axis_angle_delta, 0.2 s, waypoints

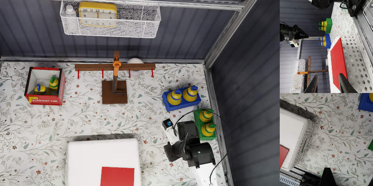R 222 -255 219, 30 15 -94, 41 -91 -1, 0. L -3 -8 132, 63 -77 -12, -11 7 -99, 37. Camera 2 -2 1205, 42 -13 -90, -6 -99 12

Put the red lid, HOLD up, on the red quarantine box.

right position: 0.0 0.0 0.0
left position: 0.3 0.3 -0.5; rotation: -0.81 0.36 0.46 3.1; gripper: 3.8
